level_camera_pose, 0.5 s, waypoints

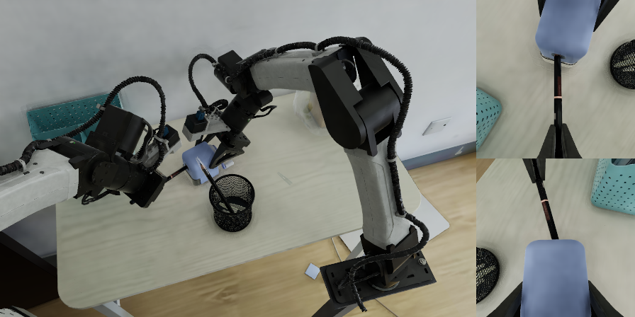R -69 679 441, -60 69 -41, -56 1 83, 57. L -162 654 352, 29 90 33, 77 -2 -63, 6. Camera 740, 0 84 54, 100 0 0
R483670360440569459444501583057 L459663338529590533577498437006

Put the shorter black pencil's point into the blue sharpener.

R483670360441570460444501583047 L461663340529590533577499436000
